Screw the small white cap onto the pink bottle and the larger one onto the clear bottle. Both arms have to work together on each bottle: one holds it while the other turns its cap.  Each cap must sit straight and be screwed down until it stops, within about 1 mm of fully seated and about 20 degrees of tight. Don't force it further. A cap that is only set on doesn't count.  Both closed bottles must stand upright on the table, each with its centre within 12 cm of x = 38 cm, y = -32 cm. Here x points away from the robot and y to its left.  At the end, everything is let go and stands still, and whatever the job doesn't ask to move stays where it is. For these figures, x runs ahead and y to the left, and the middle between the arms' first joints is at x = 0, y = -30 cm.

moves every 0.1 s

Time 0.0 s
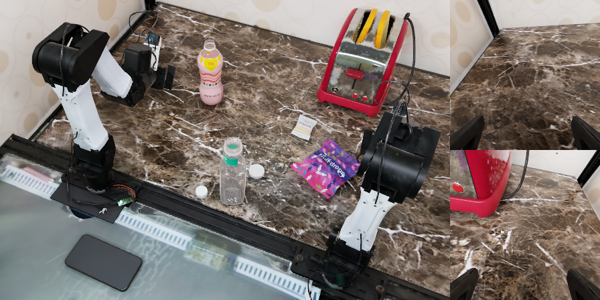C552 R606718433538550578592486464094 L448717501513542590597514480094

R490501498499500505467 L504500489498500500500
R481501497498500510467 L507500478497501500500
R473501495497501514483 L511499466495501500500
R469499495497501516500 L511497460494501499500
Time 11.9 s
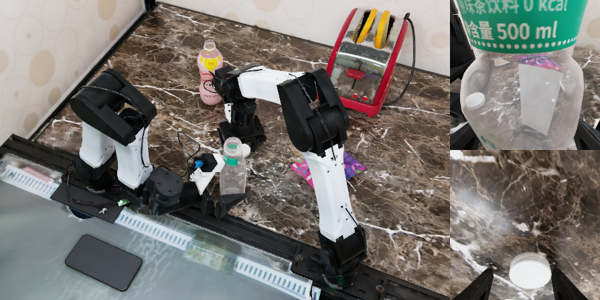C552 R506732432496600499596505527062 L505716398589514543543501410094

R502501504
R501501503
hold
hold
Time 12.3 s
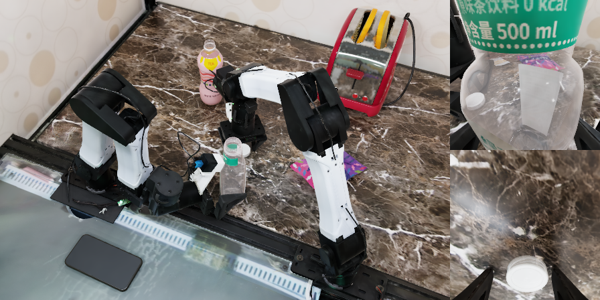C552 R506732433495600499596505527062 L505716398589514543543501410094

hold
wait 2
R500499500500500500474 L500500500500500500460
R500499500500500500474 L500500500500500500460
R500499501500500500486 L500500500500500500460
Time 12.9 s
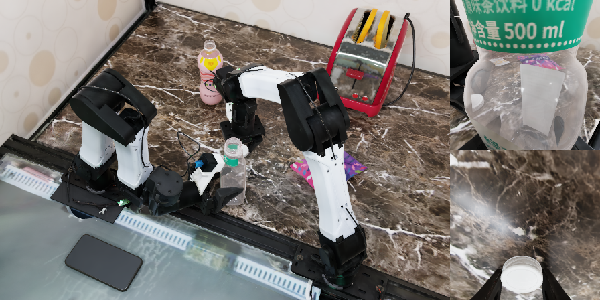C552 R506732433495600499596505527040 L505716398589514543543501410058

L500500500500500500460
L500500500500500500460
L500500500500500500460
R500499501500500500506
R502488501501497500500
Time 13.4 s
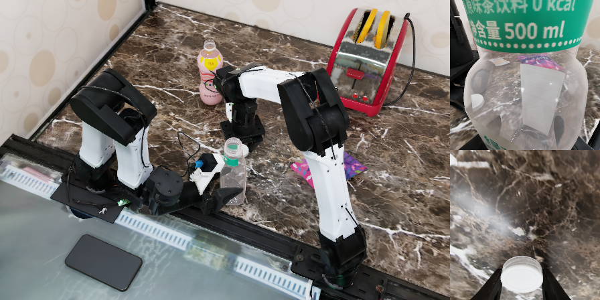C552 R506732433495600499596505527040 L505716398589514543543501410058

R503477501501494500500
R508465501503487501500
R512455500504480502500
R516451499506476502500
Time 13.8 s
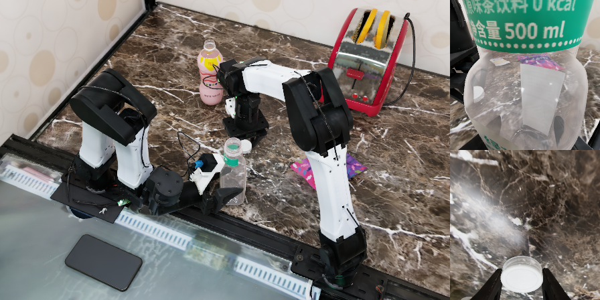C552 R509726433496600498592505538040 L505716398589514543543501410058

R516450500507473503500
R515454500508471502500
R515459500507470502500
R515461499507470501500
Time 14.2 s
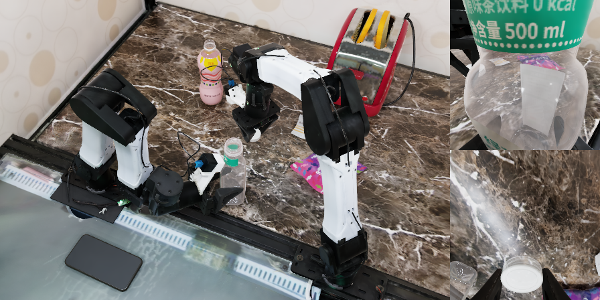C552 R514715433494600502579504561040 L505716398589514543543501410058

R514461499508470501500
R514460499508470500500
R514460500509470500500
R514460500509470500500
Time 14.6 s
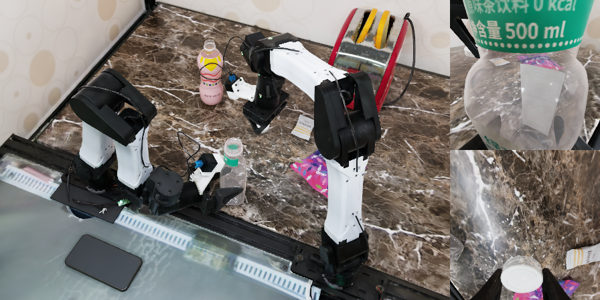C552 R518708432493600505562500578040 L505716398589514543543501410058

R515461499509470500500
R515461498509470499500
R514461498509470498500
R514461498509470498500 L503493505502500502490
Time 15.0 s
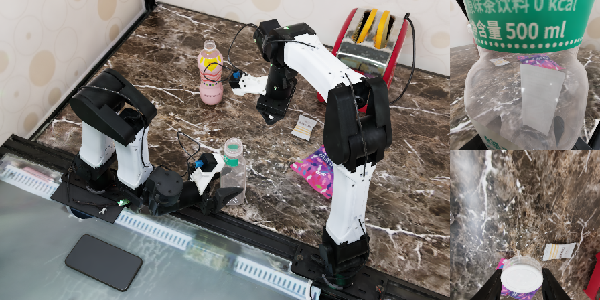C552 R524698432493599510535493593040 L505716398589514543543501410058

R514462498509470497500 L506486511504500503490
R515463497509471497500 L512484523509499507490
R514463496509471497500 L517486530514500510490
R510470495507478498500 L515494521513502510490
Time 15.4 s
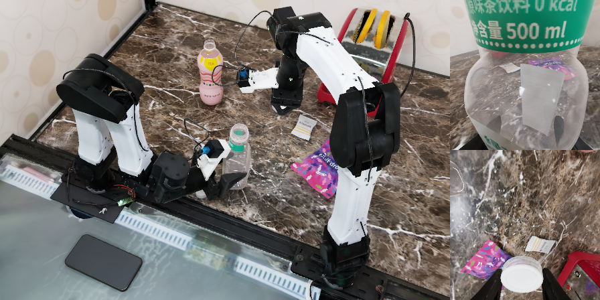C552 R529691432493599514512487598040 L507712407586515548548508412058

R510470495507478497500 L518496519515504512490
R510469495508477496500 L521494520517505512490
R513465496509475496500 L526489529518504511490
R514463496509474495500 L528486532519504510490
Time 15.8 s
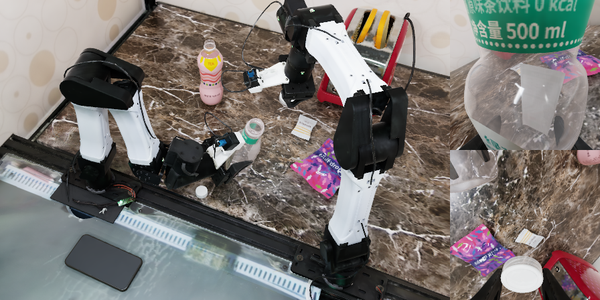C552 R534684432494598519488481597040 L512712419582520553546530417058

R510469495508479496500 L523487519515506507490
R508473494507481496500 L527489516512506504490
R508475493506481496500 L531491518508505501490
R510473494507482496500 L534491524507503498490
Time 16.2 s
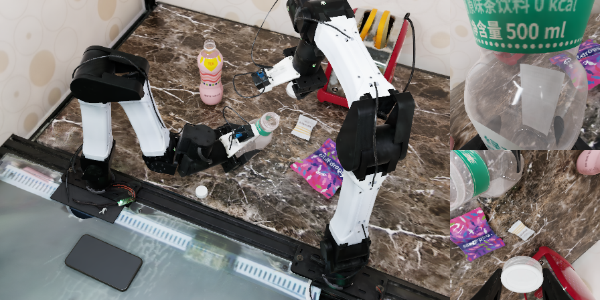C552 R537679432495597522469478592040 L519712427581520555543542420058

R511470495507481496500 L537488525504503494490
R510471494507481495500 L538486523502504491490
R509471493507481495500 L539483522501505489490
R505479492505486497500 L539482522500505487490
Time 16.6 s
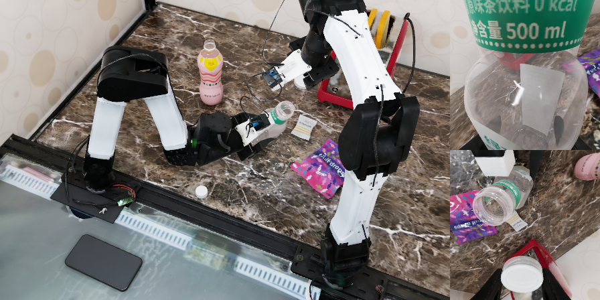C552 R541673432496597526454475585040 L527713436581519556544543421058

R503485492504491498500 L537483520500505486490
R500488493503495500500 L533484516500505487490
R499489494503498501500 L528483512500505488490
R499489494503499501500 L521482506500505489490
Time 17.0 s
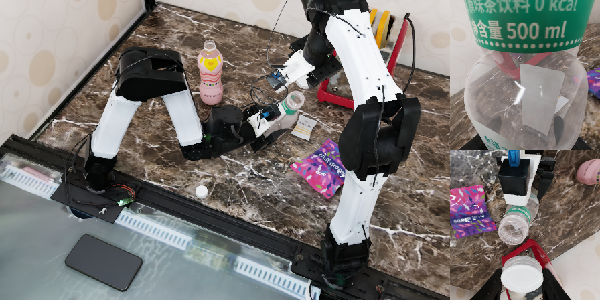C552 R542672431496597526448476582040 L536713444583514555546539420058

R499489494503499502500 L519482506500505489490
R499490495503499501500 L517485505500504490490
R499492497 L516486506500503491490
R498497499 L515485505500503491490
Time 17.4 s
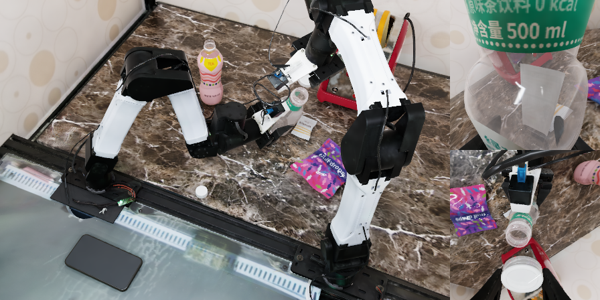C552 R543670429496596528447474581040 L540712446584512553546537419058

R498501500 L514484505500503491490
R498502500 L514485506500503491490
R499502501 L514486506500503491490
R499502501 L513486504500503491490
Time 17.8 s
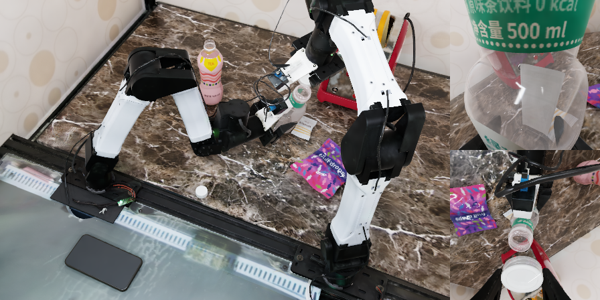C552 R543669429496596528447474581040 L542712449584510553546536419058

R499502501 L510486502500503491490
R499502500 L508485500500502492490
R499502501 L507485499500502492490
R499502501 L507485499500502492490
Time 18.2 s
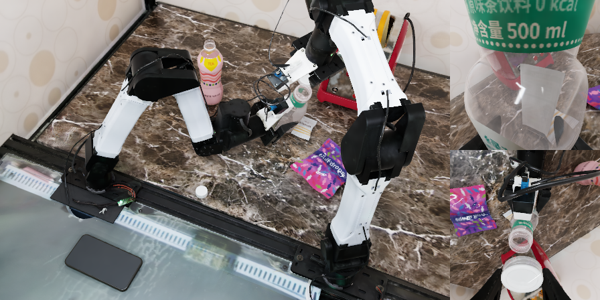C552 R542669429496596528447474581040 L543712449585510552546536419058

R500502501 L507485500500502492490
L505487500500501494490
L502492500500501496490
L501497500
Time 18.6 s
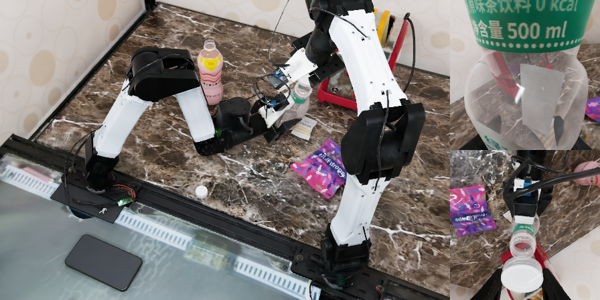C552 R542669429495596528447474581040 L544709449586504551547533418058

hold
hold
hold
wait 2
R500505501
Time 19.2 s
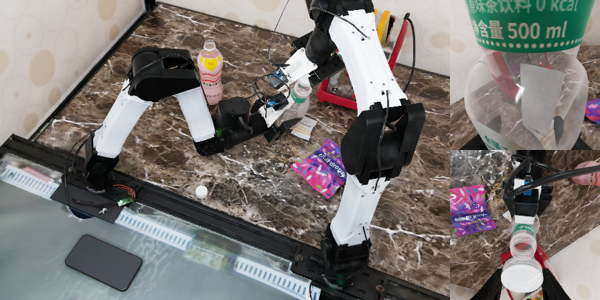C552 R542669430495596528447474581040 L544708449586503550547532418058

R501509503501500501500
R501515506
R501515508
R501505507504500501500
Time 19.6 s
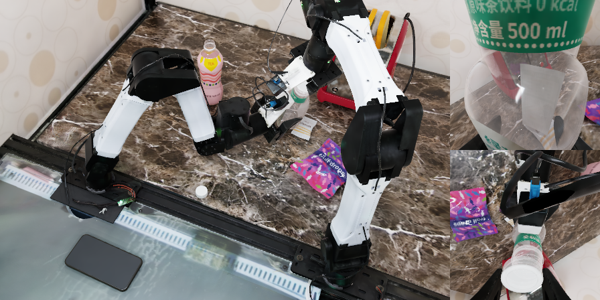C552 R542676431495597525447476582040 L544708449586504551547532418058

R500501507505500501500
R500500506505500501500
R501501503503500500500
R501502502 L500496500
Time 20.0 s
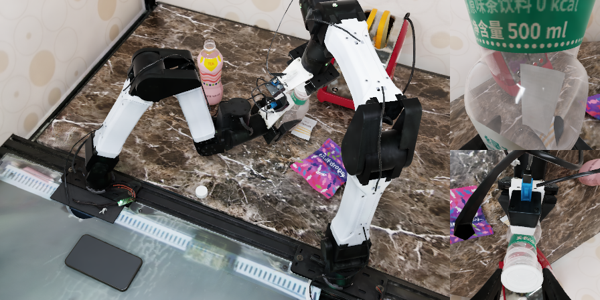C552 R542679433495596528447474581040 L544710449586506551546533418058

R501502501 L500494499
R501502501 L500493499
R501503501 L501491498501500497490
R501504502 L501490498501501497490
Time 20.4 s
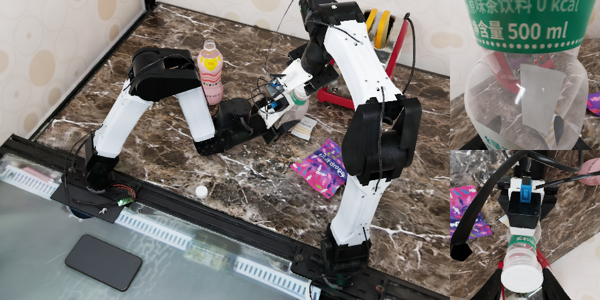C552 R542680433495596528447473581040 L544711450585507552547534418058

R501504501 L501490498501501497490
R501503500 L501490498501501496490
R501502499 L501490497501501496490
R500502498 L501489497501501496490
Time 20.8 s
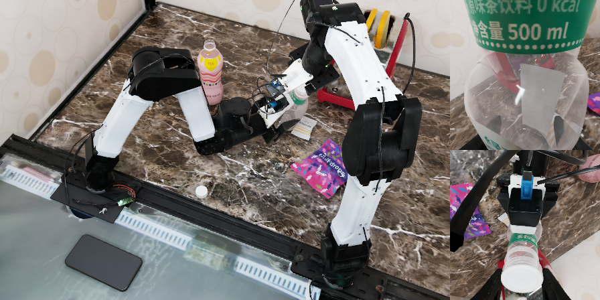C552 R543680434496595530448473581040 L544711450585507552547533418058

R500502498 L501490497501501496490
R498502497 L501493497
R499502497498521508500 L501496498
R500502497496543516500 L501496498
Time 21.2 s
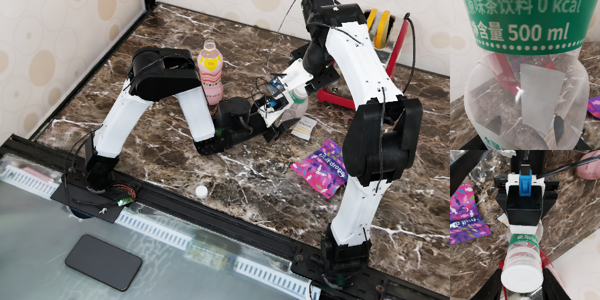C552 R543680434495595530456471585040 L544710450585505552547533418058

R500502498495562523500 L501496498
R500502498494572527500 L500497499
R500501499494577528500
R501501499494579529500
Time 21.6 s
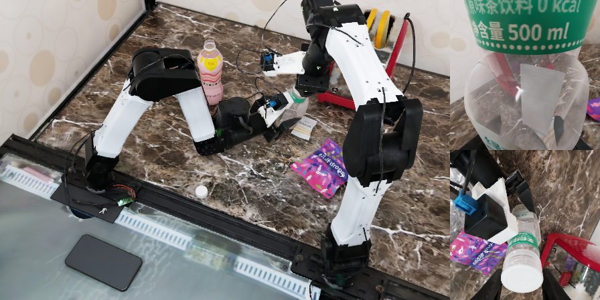C552 R541680435492595530513471595040 L544709450586504551547533418058

R501501499496559521500
R501501500497537513500
R501500500499520507500
R501500500499511504500
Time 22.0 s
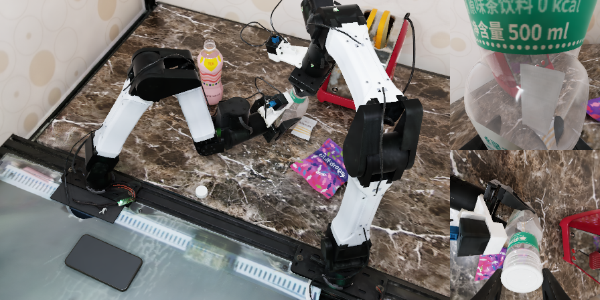C552 R540679437490595531558480579040 L544709449586504551547533418058

R501500501500507502500
R501500501500505501500
R501500501500503501500
hold
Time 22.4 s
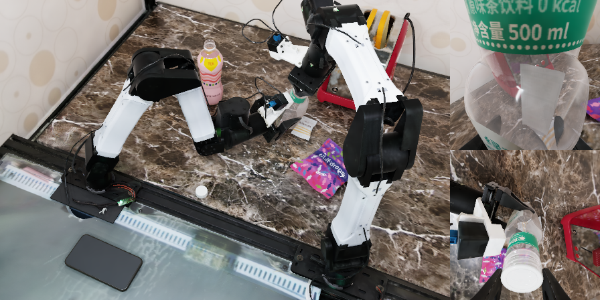C552 R540679437490595531562482577040 L544709449586504551547533418058

hold
R501500501499522508500
R501500501497544516500
R501500501496562522500
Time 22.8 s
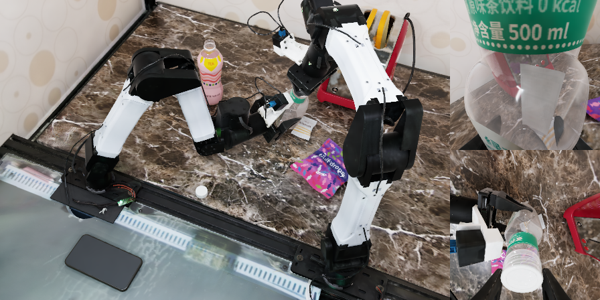C552 R540679437489594532579489560040 L544709449586504551547533418058

R501500501495571526500
R501500501495575527500
R501499502495578528500
R501499502495579528500
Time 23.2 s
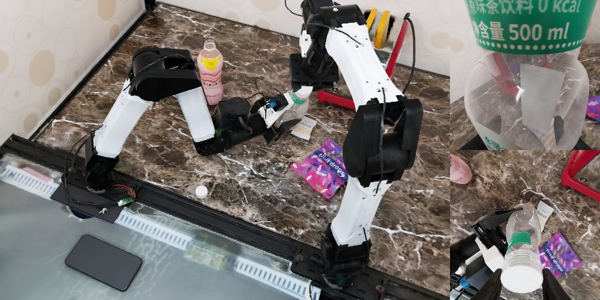C552 R542679439489594533599513496040 L544709449587504550546533417058

R502499503496582529500 L500498502
R502498505498561521500 L499499503
R501498505500541514500 L498499504
R501497505501524508518 L498499504
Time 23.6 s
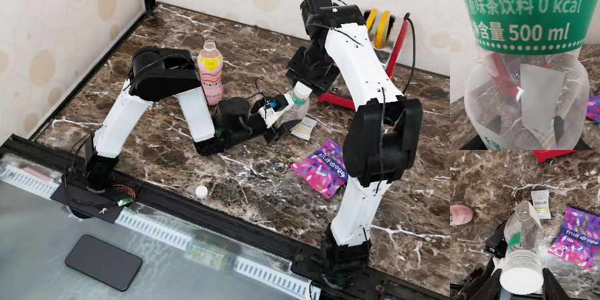C552 R543679439490593535579528446043 L544709449587504550546532417058

R502497505502514504519 L499499503
R503497504502508501512
R503496504502504500500 L501509499499501504490
R503497503 L501515500498501506490
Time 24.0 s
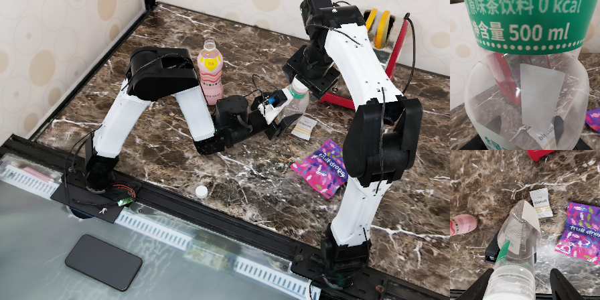C552 R544679440490593536572531439058 L544705449586499551549531419058

R503497502 L500517500498501506490
R502497502 L500516500498501506490
R502497502 L500515500498501506490
R501497502 L500513500499501505490
